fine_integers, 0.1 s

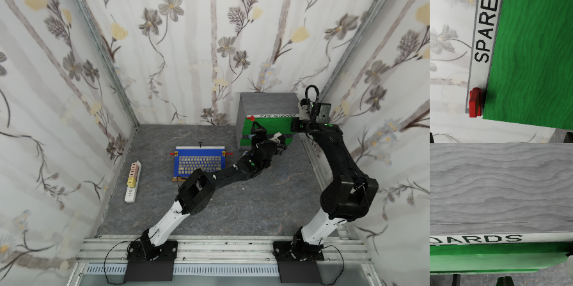R 509 -342 276, 79 3 -61, 4 -100 -1, 0. L 457 -141 271, 100 2 -2, -2 -18 -98, 92. Camera -107 61 878, 63 -1 -78, 0 -100 2
50901,-34151,27639,-27996,-445,-13715,0,45733,-14105,27051,-13708,11159,-13175,9188

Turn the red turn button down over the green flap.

51923,-33685,26323,-28205,-591,-13172,55,48299,-13471,28020,-13609,10873,-13126,9187
